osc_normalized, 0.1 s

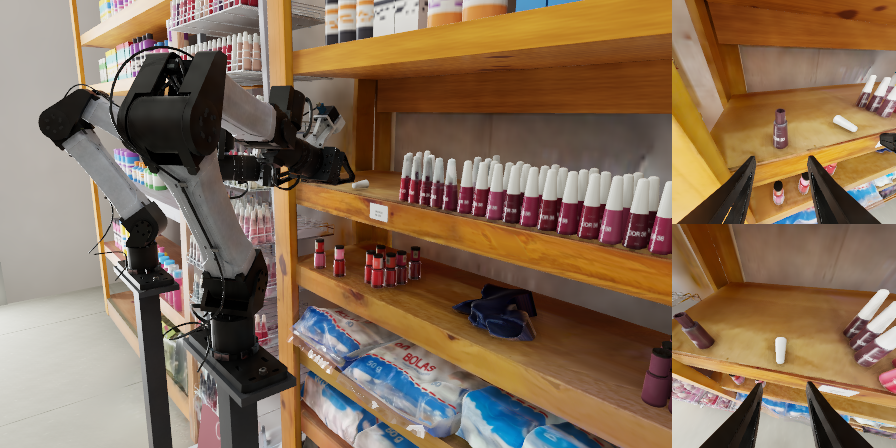R 316 -79 248, 90 17 -40, 20 -98 3, 47. L 313 86 246, 96 -26 -8, -26 -97 0, 55. Camera -273 -844 379, 59 78 -23, 80 -60 0

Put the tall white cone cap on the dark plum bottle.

[0.000, 0.015, -0.004, 0.004, 0.004, 0.001, 0.01, 0.005, 0.002, -0.001, -0.001, -0.013, 0.001, -0.15]
